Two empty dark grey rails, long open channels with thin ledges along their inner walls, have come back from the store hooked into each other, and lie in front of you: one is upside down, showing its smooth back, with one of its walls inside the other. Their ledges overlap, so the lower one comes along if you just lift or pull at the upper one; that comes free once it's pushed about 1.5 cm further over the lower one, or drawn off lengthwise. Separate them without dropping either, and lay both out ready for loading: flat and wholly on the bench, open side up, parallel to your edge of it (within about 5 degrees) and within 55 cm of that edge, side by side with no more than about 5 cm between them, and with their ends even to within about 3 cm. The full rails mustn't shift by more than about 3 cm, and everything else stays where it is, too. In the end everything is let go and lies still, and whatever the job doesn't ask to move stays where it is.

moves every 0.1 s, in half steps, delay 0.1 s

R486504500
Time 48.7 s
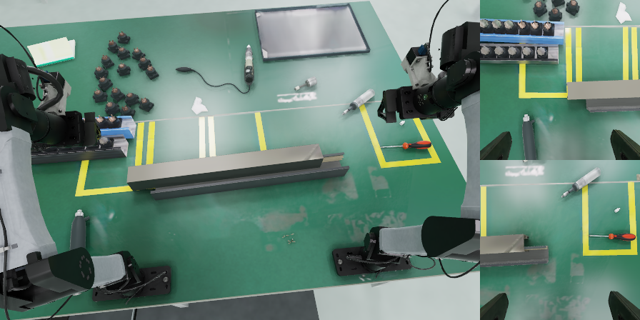C560 R586636359495589545599500511092 L403633344493588547599500513092

R471510501
R447518501500498500500
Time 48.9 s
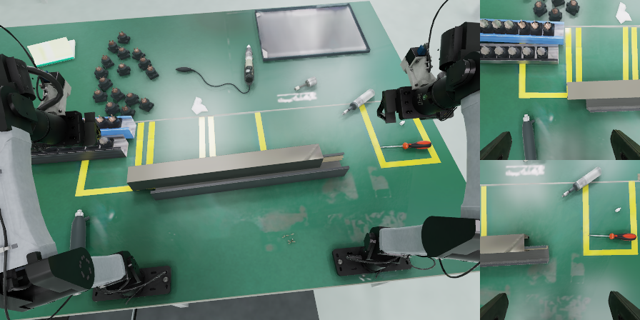C560 R584637359495590544599500512092 L403633344493588547599500513092

R433520501
R432518496504502501500
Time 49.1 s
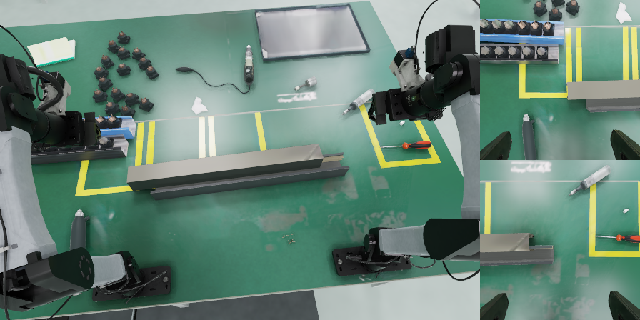C560 R578640360493590543599500516092 L403633344493588547599500513092

R434518497504502501500
R434518497504502501500
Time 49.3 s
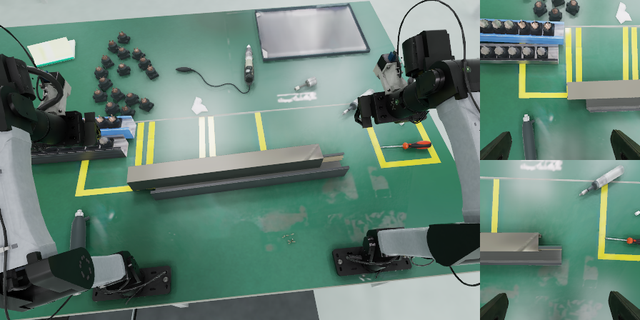C560 R572642360492590543598500518092 L403633344493588547599500513092

R429522498504498501500
R427522498502494500500
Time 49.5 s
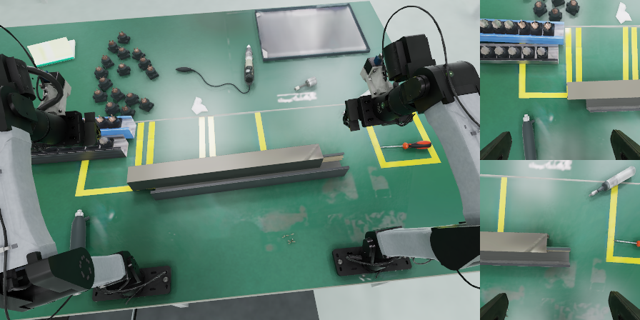C560 R565644360490590543598500521092 L403633344493588547599500513092

R427524500502492500500
R426526504502488498500
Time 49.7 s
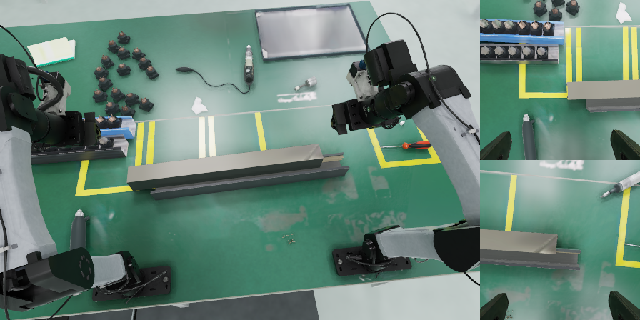C560 R558646359488589543597501526092 L403633344493588547599500513092

R424534503498484498500
R424536503498480498500
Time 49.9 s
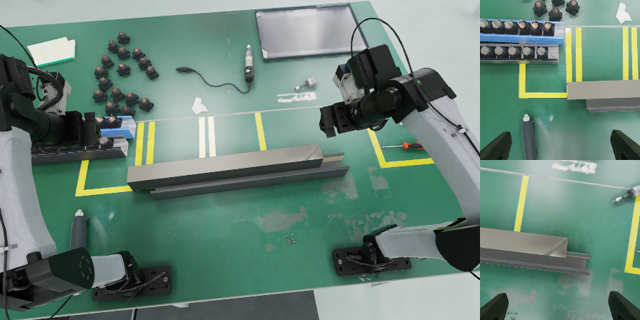C560 R551648360486590542595500531092 L403633344493588547599500513092

R424536503498478500500
R423534501498474500495
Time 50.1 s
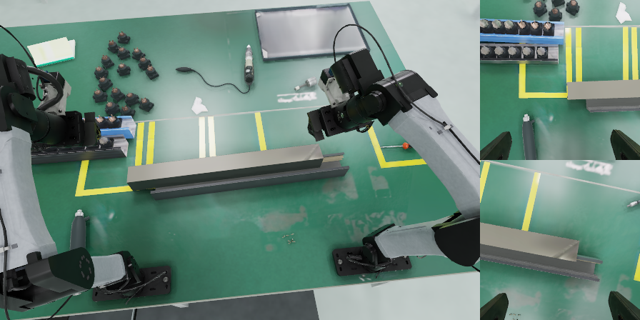C560 R545651360483590541593500538092 L403633344493588547599500513092

R421536501498472498495
R421536499498470500500
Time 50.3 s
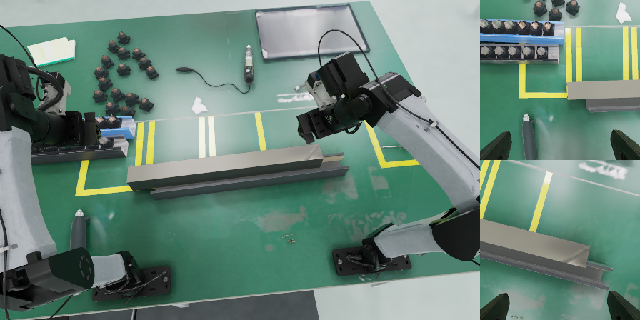C560 R539654361481590540590500544088 L403633344493588547599500513092

R421538497498466500500
R419538496496462499500
